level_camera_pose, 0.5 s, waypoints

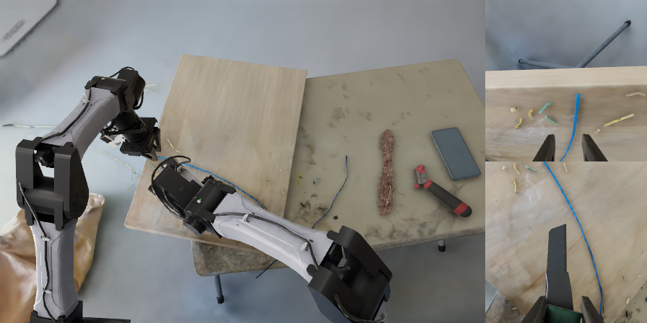R -86 786 306, -5 86 51, 75 -30 59, 31. L -232 863 458, 27 96 -9, 22 3 97, 25. Camera 904, 0 89 45, 100 0 0
R479697327495586551575470559031 L442716365527596491522503597025

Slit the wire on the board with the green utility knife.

R479697326497586552574467559000 L442717365530595492523501597026
